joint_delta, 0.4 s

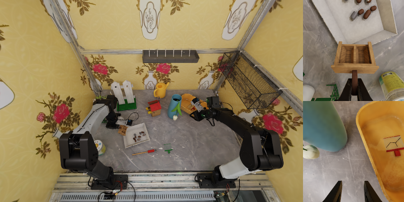R joints 0 93 60 -26 -23 -23, 392 -243 104, 48 38 -79, 51 -85 -10, 33. L joints -2 94 76 -71 3 96, 292 288 121, 1 -5 -100, -99 14 -2, 8. Camera -59 61 802, 64 0 -77, -1 -100 -1

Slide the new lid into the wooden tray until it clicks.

R617348354571630671501 L566512486495661531492
